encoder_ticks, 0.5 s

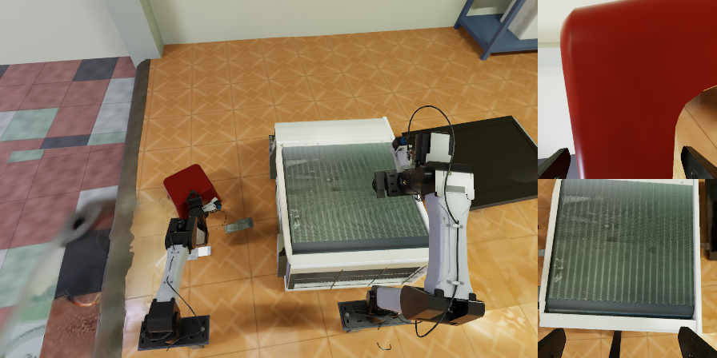R joints -12 76 99 -83 -7 -12, 274 -349 653, 51 1 -86, 2 -100 0, 92. L joints -2 195 114 72 -15 88, 608 335 118, 96 23 -15, -14 -3 -99, 91. Camera -130 10 1319, 56 -3 -83, -8 -100 -2
1909,2909,3175,1100,1972,1917,92,2029,4261,3342,2869,1877,3046,91

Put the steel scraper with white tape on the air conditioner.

1909,2909,3175,1100,1972,1917,92,1994,4150,3052,2997,1861,3011,92
